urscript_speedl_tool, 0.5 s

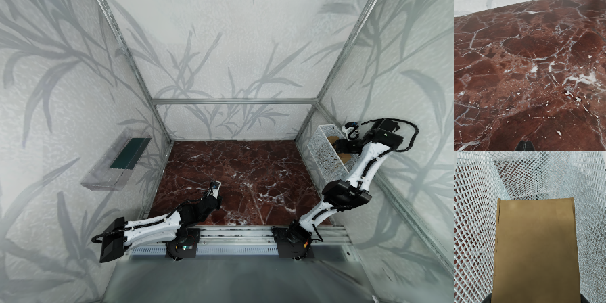R 589 533 472, 4 79 62, 100 -1 -5, 51. L -52 726 314, 38 44 81, 90 0 -43, 0. Camera 878, 0 77 64, 100 1 0

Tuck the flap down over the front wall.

speedl(in_tool([0.008, -0.001, -0.008, -0.01, 0.02, -0.02]), a=5) # right
rq_move(69) # right
speedl(in_tool([0.000, 0.000, 0.000, 0.00, 0.00, 0.00]), a=5) # left
rq_move(255) # left
